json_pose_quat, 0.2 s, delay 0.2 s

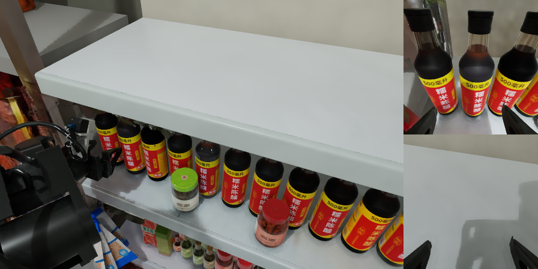R 274 -275 419, 85 -1 -52, 0 -100 1, 92. L 345 370 158, 95 -23 -21, -23 -97 1, 75. Camera -132 39 638, 76 12 -64, 16 -99 0
{"right": {"position": [0.274, -0.275, 0.419], "rotation": [0.006, 0.872, 0.004, 0.489], "gripper": 0.092}, "left": {"position": [0.345, 0.370, 0.158], "rotation": [0.079, 0.773, -0.088, 0.623], "gripper": 0.075}}

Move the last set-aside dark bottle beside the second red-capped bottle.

{"right": {"rotation": [0.007, 0.872, 0.005, 0.489]}, "left": {"position": [0.335, 0.361, 0.153], "rotation": [0.091, 0.772, -0.095, 0.622]}}
